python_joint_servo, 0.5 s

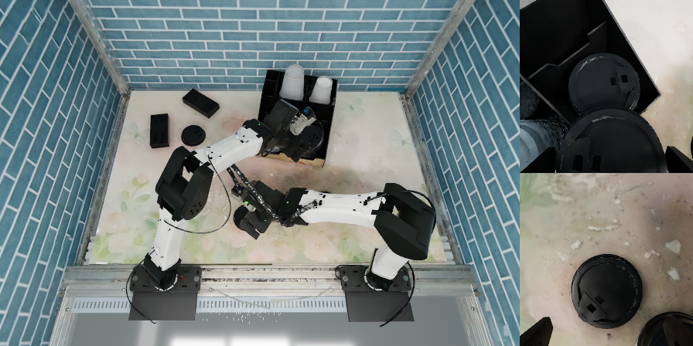R joints 65 98 59 -21 5 7, 182 55 61, 26 40 -88, 84 -54 0, 94. L joints -41 121 97 -25 8 8, 406 -87 129, 40 -54 -74, -79 -61 2, 89. Camera -139 46 936, 47 -1 -88, 0 -100 1
right.servo_j([1.129, 1.715, 1.021, -0.371, 0.080, 0.114])
right.gripper.move(0.094)
left.servo_j([-0.719, 2.104, 1.695, -0.432, 0.136, 0.137])
left.gripper.move(0.089)

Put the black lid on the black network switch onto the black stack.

right.servo_j([1.136, 1.714, 1.021, -0.371, 0.084, 0.122])
left.servo_j([-0.728, 2.114, 1.737, -0.439, 0.105, 0.119])
left.gripper.move(0.087)
